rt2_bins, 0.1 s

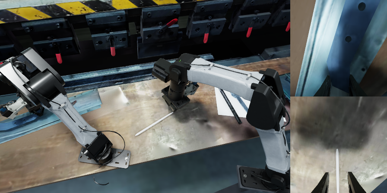R 225 63 72, 0 0 -100, -74 -67 0, 32. L 143 649 28, -18 6 -98, 60 80 -6, 30. Camera -187 123 717, 57 8 -82, 14 -99 0

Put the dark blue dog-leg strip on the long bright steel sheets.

0 121 138 127 128 128 128 169 127 127 126 128 128 128 255
